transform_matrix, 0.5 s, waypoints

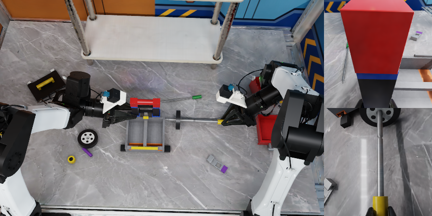R 325 -255 46, -22 69 -69, 93 -5 -36, 16. L 330 41 79, 3 -96 -27, -100 -2 -3, 26. Camera -43 -40 890, 43 -1 -90, 2 -100 2
right matrix: 0.282 0.933 -0.225 0.325 0.724 -0.053 0.688 -0.255 0.630 -0.357 -0.690 0.046; gripper: 0.016
left matrix: -0.029 -0.999 0.026 0.330 -0.274 -0.017 -0.962 0.041 0.961 -0.035 -0.273 0.079; gripper: 0.026

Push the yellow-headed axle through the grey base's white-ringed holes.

right matrix: 0.278 0.916 -0.288 0.332 0.707 0.007 0.707 -0.250 0.650 -0.400 -0.646 0.048; gripper: 0.001
left matrix: -0.058 -0.998 0.016 0.326 -0.274 0.001 -0.962 0.033 0.960 -0.060 -0.273 0.082; gripper: 0.013
